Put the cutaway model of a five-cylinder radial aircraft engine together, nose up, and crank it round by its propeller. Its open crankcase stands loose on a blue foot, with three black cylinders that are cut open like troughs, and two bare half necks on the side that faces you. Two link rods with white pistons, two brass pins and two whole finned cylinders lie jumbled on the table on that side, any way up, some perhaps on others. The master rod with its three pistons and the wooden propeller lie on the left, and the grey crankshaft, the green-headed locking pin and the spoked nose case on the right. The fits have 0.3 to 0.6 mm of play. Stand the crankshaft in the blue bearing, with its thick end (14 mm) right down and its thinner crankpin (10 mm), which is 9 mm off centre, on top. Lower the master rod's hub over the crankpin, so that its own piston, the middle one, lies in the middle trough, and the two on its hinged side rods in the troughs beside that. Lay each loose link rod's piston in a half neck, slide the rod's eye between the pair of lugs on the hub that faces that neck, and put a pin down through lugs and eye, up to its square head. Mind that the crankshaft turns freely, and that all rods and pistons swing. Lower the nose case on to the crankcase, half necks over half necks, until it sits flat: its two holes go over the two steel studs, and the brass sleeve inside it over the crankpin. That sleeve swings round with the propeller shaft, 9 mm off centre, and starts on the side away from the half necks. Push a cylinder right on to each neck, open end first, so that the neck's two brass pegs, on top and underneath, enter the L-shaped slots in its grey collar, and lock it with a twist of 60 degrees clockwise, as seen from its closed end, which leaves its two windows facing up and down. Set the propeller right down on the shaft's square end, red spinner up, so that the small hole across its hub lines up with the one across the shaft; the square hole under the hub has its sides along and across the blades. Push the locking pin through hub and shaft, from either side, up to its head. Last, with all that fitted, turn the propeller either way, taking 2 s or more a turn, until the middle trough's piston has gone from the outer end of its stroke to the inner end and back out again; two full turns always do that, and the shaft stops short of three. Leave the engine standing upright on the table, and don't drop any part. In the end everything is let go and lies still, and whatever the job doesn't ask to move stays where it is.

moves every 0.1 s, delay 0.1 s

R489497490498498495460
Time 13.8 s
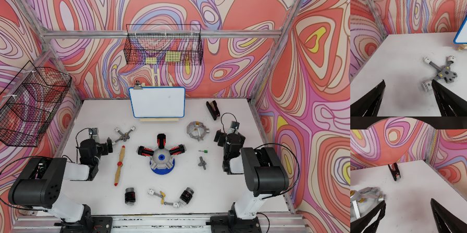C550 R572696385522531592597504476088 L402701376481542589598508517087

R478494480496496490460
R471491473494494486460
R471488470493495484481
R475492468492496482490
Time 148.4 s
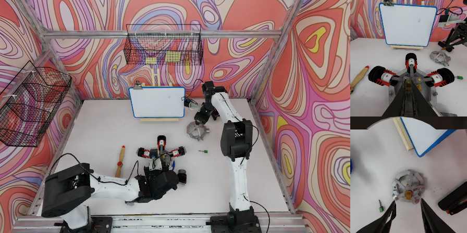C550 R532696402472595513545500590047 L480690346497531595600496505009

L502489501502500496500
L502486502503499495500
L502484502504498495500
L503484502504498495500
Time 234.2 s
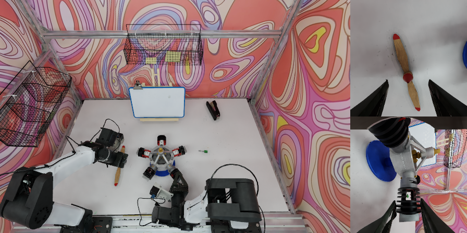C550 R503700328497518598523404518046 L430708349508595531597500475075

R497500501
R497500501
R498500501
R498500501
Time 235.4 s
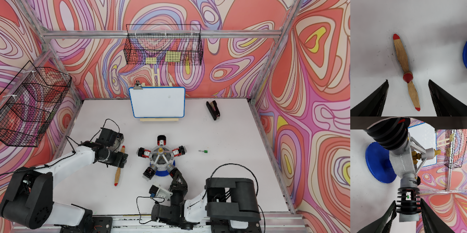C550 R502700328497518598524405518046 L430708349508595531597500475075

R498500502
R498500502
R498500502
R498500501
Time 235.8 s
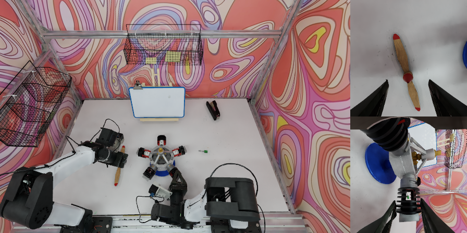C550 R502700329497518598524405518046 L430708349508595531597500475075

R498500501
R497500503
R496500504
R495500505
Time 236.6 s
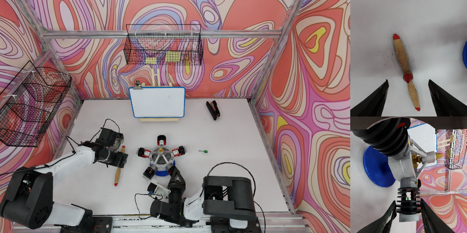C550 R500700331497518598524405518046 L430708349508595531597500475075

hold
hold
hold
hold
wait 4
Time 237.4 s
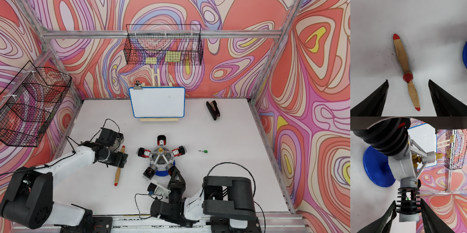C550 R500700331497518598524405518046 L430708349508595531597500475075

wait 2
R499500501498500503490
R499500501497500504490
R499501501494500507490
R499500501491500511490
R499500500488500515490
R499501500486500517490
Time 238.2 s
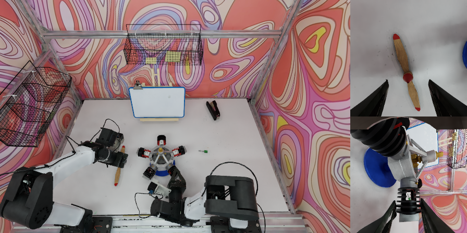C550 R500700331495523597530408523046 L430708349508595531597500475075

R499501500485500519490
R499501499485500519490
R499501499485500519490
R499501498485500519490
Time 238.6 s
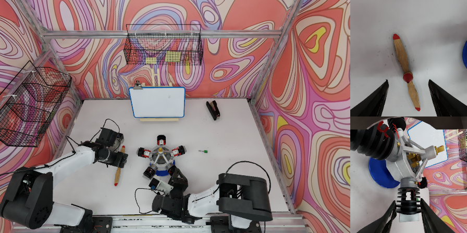C550 R500700331490535593544417535046 L430708349508595531597500475075

R499501498485501520490
R499501498485501520490
R500501498485501520490
R500501497485500520490
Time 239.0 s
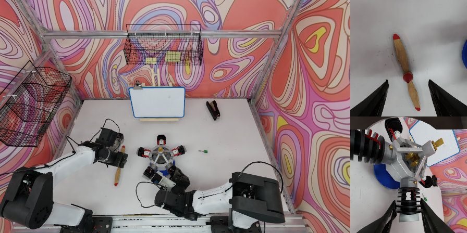C550 R500701331484545588557432545046 L430708349508595531597500475075

R500501497485500520490
R499501497485500520490
R499501497485500519490
R499501497485500519490
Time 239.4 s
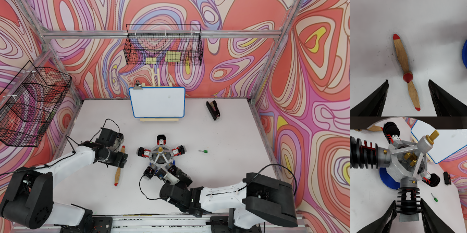C550 R500701331475553581568450554046 L430708349508595531597500475075

R499501496485501519490
R499501496485501519490
R499501496487501517490
R499501496488501516490
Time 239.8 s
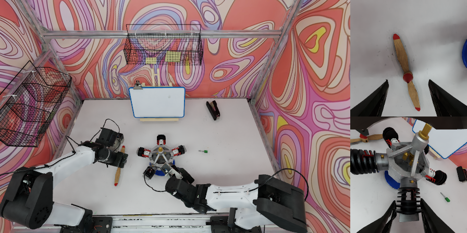C550 R499701331466559573574469559046 L430708349508595531597500475075

R499501496492501511490
R499501496494501508490
R499500497496501505490
R500500497497500504490
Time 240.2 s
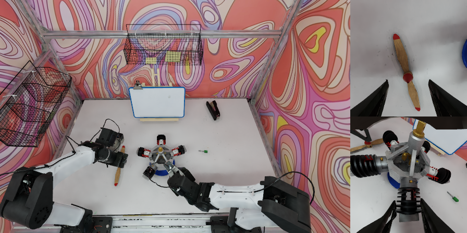C550 R499701331462560571577477560046 L430708349508595531597500475075

R500501497497500504490
R500500497498500503490
R500500497498500503490
R500500497
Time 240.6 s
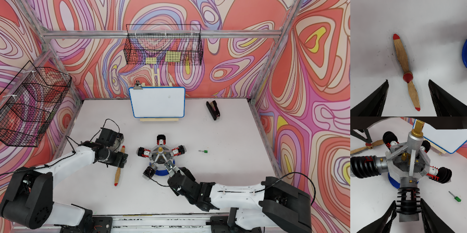C550 R499701331461560570578481560046 L430708349508595531597500475075

R500501497
R500501498
hold
hold
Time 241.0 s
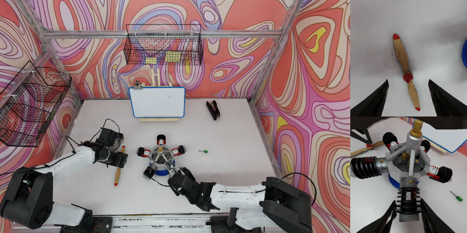C550 R499701331460560569578482560046 L430708349508595531597500475075

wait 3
R500500498500500499530 L499502499499500501468
R500500498500500499530 L499505499499500501468
R500500499500500499527 L498511499498500500483
R502502501 L498517498
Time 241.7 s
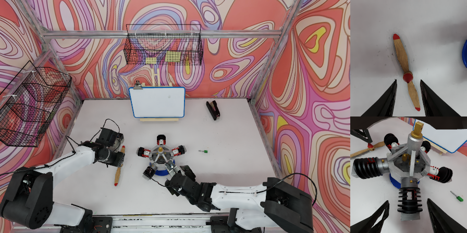C550 R499700330459560569578483560074 L430708349508595531597500475043

R502503501 L499522498
R502502501 L500523500
R502502501 L501517503
R502501501 L502512504
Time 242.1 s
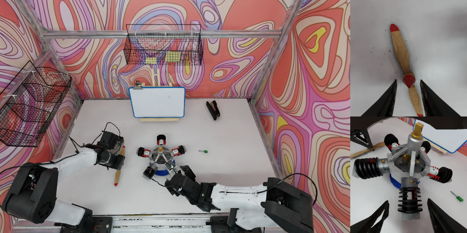C550 R499700330460560569578483560075 L429715348507596528597500476043

R502497499 L502508505
R501493497 L502508504
R501485494 L501507502
R501480492 L501505500
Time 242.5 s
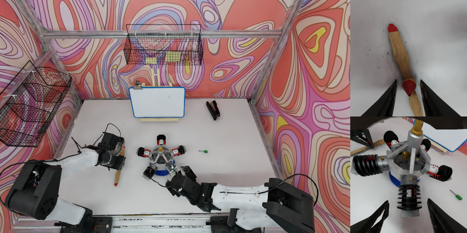C550 R500700328460562568577482562075 L429717349507595529597500476043

R500477494 L501504500
R500482498 L501503500
R501485499 L501503500
R502487499 L500503499
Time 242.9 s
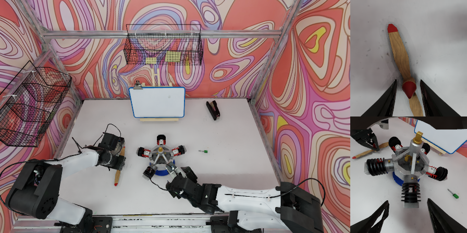C550 R500696326460561568577482562075 L429717349507595530597500476043

R500484499 L500503499
R499481499 L500502499
R499482499
R499483499
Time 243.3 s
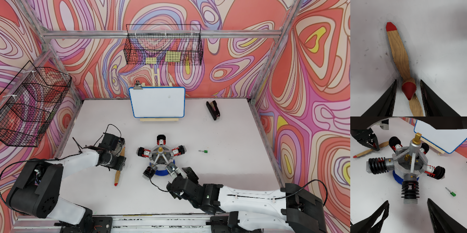C550 R501693324460562568577482562075 L429718349508595529597500475043

R499485500
R499487502
R498489503
R497489503502501502500
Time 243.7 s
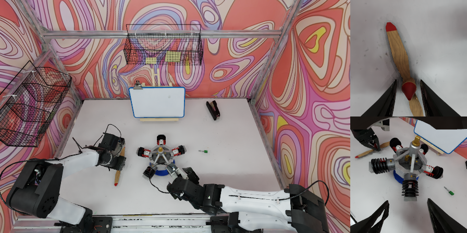C550 R502693324461562568577482562075 L429718349508595529597500475043

R497489504502501502500
R496489504502501502500
R497490503502501502500
R498493503
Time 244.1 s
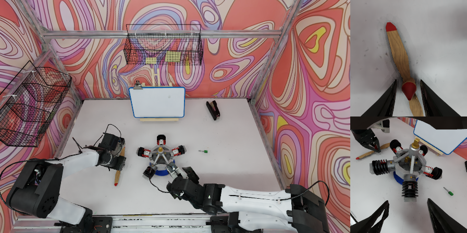C550 R501690324460561568577482561075 L429718349508595529597500475043

R500498501
hold
hold
hold
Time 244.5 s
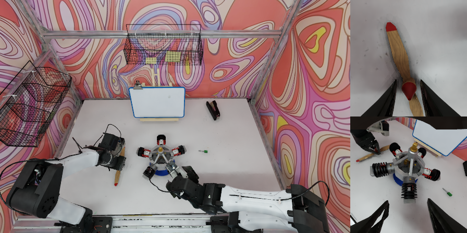C550 R501690325460560569578482560075 L429718349508595529597500475043

L500500500500500501460
L500500500500500500460
L500500500500500500476
L500500500500500500475
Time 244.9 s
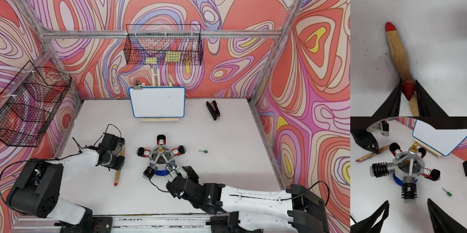C550 R501690325460560569578482560075 L429718349508595529597500475025

L500500500500500500475
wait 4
R512493504496495496460 L501494500
R525486508492490492460 L501488500
R523487507492490493467 L501487500
R525493503489484489488 L505477501
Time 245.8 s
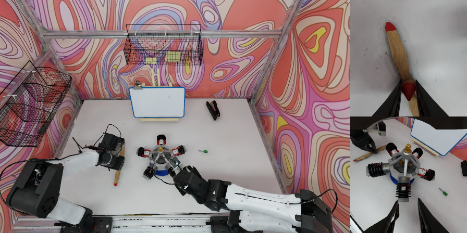C550 R507684330461562568578483560030 L429718348507596527597500475025

R527505499485478484494 L510467504
R531515504484478483500 L518456506503498500490
R526518503485476486500 L523452505503497500490
R520525499485475488500 L524453501501496500490
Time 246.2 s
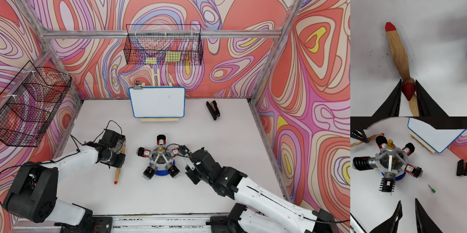C550 R518684335464574557569480569024 L434708350509595529596499473025

R517529503485475490500 L521455498500494501490
R516527509486476492500 L520456497500493501490
R514524513487477494500 L521455496500493501490
R513522517489477495500 L522457496500493501490
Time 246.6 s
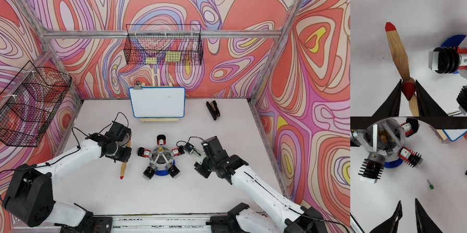C550 R528694342467586538555484582024 L444694350509595530597499475025

R513520519490478496500 L523459497500492502490
R513521521490479496500 L524464496499492502490
R506514511492483499500 L514477496498493503490
R507514512492484499500 L515479496498492503490
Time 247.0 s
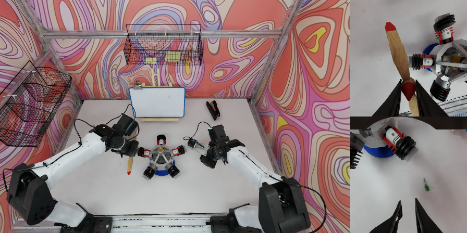C550 R534699351469591527542487590024 L453684350508595530597498478025

R510515515491485499500 L518477497498492503490
R514519523489486498500 L527470500500492502490
R510517513491489499500 L520476499501494501490
R509515510490488499500 L519479498500493502490
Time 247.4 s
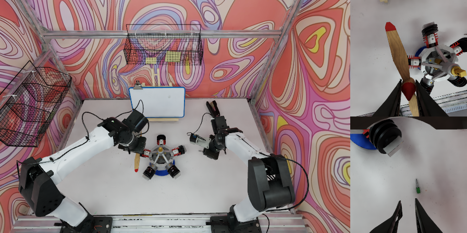C550 R539703360472594520533490594024 L462677350508595530598498480025

R511514512489488498500 L520482497499492503490
R516516522488487497500 L529478500500492503490
R513515511489491498500 L521483498501494502490
R507512495490493500500 L519488497501493502490
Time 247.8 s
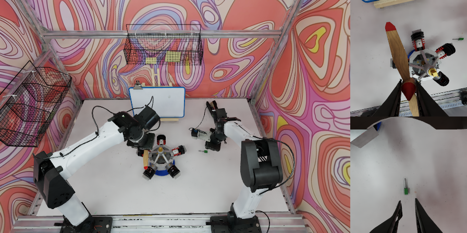C550 R543706370474595515525492596024 L472673350507595529599498483025

R502508483491495501500 L517493497500493503490
R500507484492497502500 L522494501501493503490
R499506487493498502500 L522496500501494502490
R499506488493499502500 L516497499501494502490
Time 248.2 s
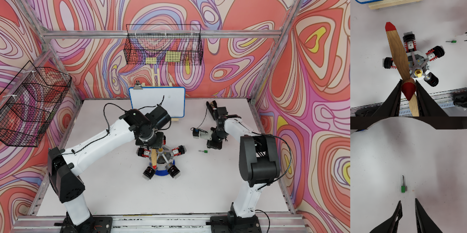C550 R544707368475596511522495597024 L480672350504596528599499487025

R498505489494499502500 L510496500502494502490
R497504492495499502500 L508496501502495502490
R497502496497500502500 L505496500502496502490
R498500499 L504497501502497502490
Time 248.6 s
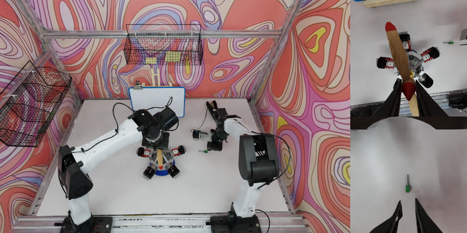C550 R544708366474596506521500598024 L483673350504596528599499489025

L503498501502497501490
L501499501502497501490
L501500501502497501490
L501502501503498501490
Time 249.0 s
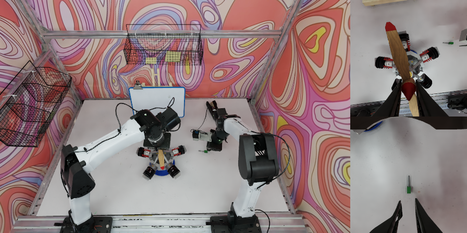C550 R543708366473596505521500598024 L484673350503596528600500491025

L500504501503498501490
L500504501502498502490
L499500501502498501490
L500497502503498501490
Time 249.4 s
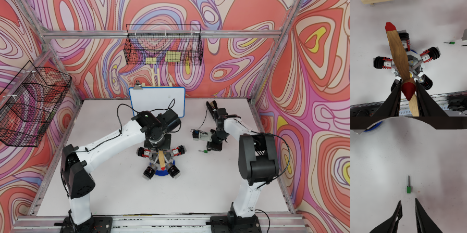C550 R543708366473596505521500598024 L484675349503596528600500491025

L500497502503498501490
L499497502503498501490
L499498501
L499498501
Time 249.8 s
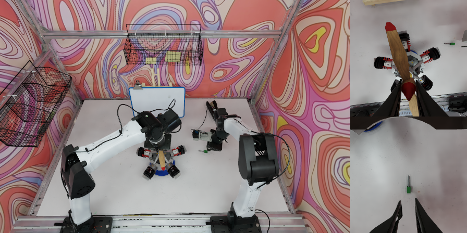C550 R543708366473596505521500598024 L484675350502596529600501492025

L500498501
hold
hold
hold
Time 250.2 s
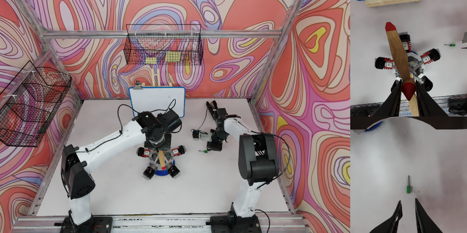C550 R543708366473596505521500598024 L484675350501595530600501493025

L500500500
L499500501
L499501501499500500490
L498502501
L498503502
L497504501499500501490
L498504501
L498504500
L498503500
L498503500
L498504500
L498504500
L499503500
L499503500
L499503500
L499503500
L499503500
L499503500
L499502500
hold
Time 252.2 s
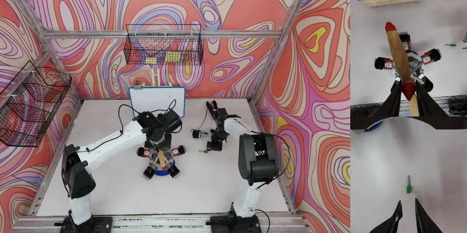C550 R543708366473596506521500598024 L483675350500595530600502493025

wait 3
L500501499
L500502499499500500490
L500503499
L501503500499500501490
L501504500
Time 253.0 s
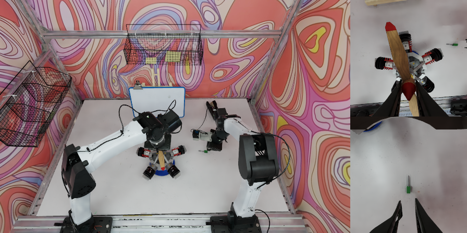C550 R543708366473596506521500598024 L483676350499596529600503493025

L501503500
L501503500
L501504500499500501490
L502505500
L501505500
L501505500
L501505500
L502505500
L502505500
L502505500
L501505501
L501505500
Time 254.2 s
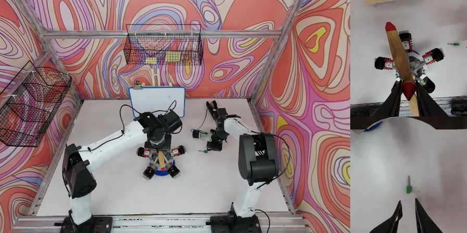C550 R543708366473596506521500598024 L483677350499596529600503493025

L501505500
L501505500
L501505500
L501505500
L501505500
L501503500
L501502500
L501501500
L501500500500500499490
hold
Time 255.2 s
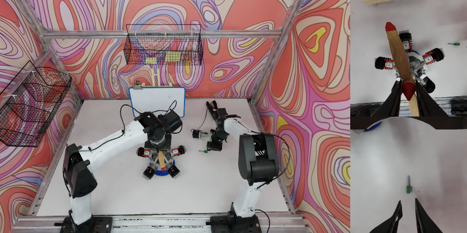C550 R543708366473596506521500598024 L483677350499596528600504493025

L501499500
hold
L501498500
L501498500
L501497500
L501498500
L501499500
L501500500
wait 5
L501499500501501498490
L502497500502501497490
L502497501501501497490
L502497501
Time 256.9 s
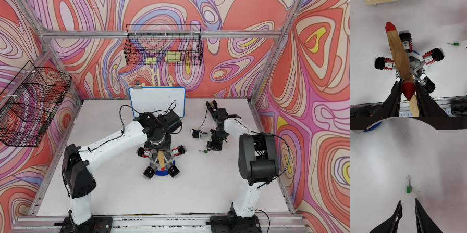C550 R543708366473596506521500598024 L483677350499596529600503492025

L502498501
L502499501
L502501501
L502502500
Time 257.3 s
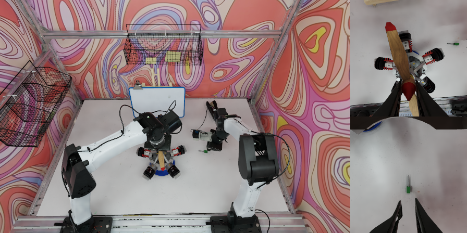C550 R543708366473596506521500598024 L483677350500596529600503492025

L502503500
L502504500
L502504500
L502504500
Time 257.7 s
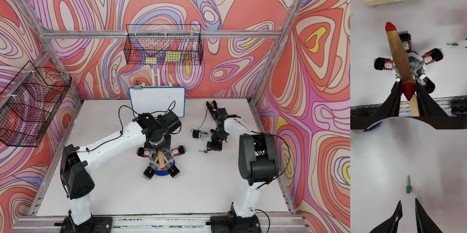C550 R543708366473596506521500598024 L483677350501595530600502492025

L501504500
L501504499
L501504499
L501504499
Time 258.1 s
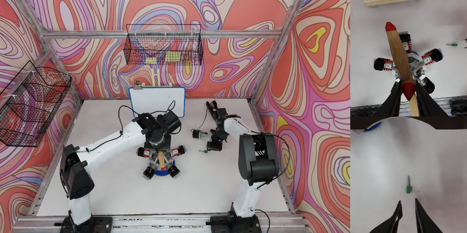C550 R543708366473596506521500598024 L483677350501595530600501492025

L501504499
L501504499
L501504499
L501504499
L501504499
L501504499
L501504499
L501501499
L501498499
L501495499
L501492499
L502491498499497500490
L502491498500494500490
L502490498500491499490
L500489498501489499490
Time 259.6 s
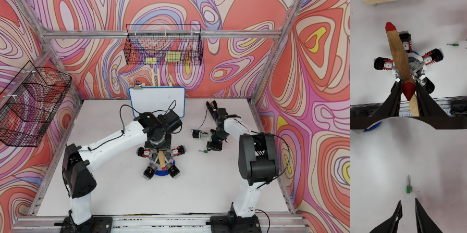C550 R543708366473596506521500598024 L483677350499596528600502496025

L500490499501490499490
L500490499502493499490
L500491500502496499490
L499492500503497499490
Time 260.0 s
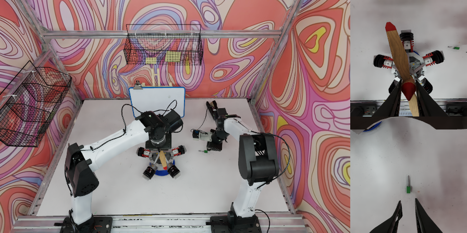C550 R543708366473596506521500598024 L483677350498596527600502501025

L499492500503498499490
L499493500503498499490
L499493500503498499490
L499492500503498499490
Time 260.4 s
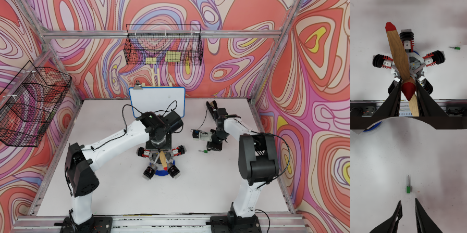C550 R543708366473596506521500598024 L483678350498596527600502501025

L499491500503498499490
L499490500503498499490
L499490500503498499490
L499490500503498499490
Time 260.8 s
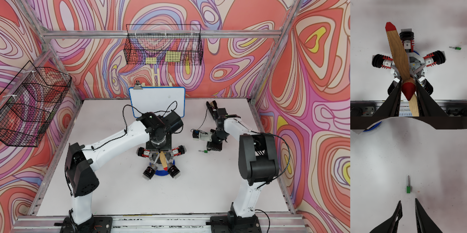C550 R543708366473596506521500598024 L483679350497596527600502503025

L499490500503499499490
L499490500
L499491500
L499491500
